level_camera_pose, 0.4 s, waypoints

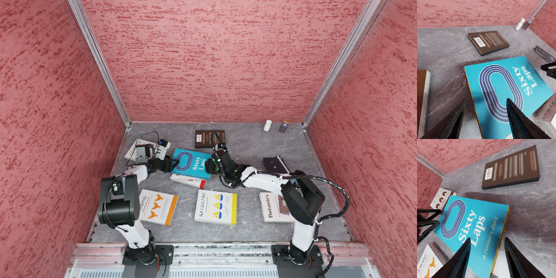R 22 823 516, -40 64 65, 90 42 14, 53. L -174 835 545, 58 56 58, 80 -29 -52, 66. Camera 925, 1 77 63, 100 -1 0
R506706379460564565590542514053 L457709386558556558580471448066

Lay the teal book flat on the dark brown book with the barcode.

R506711377458566562589542516052 L457711385559556558580470448067
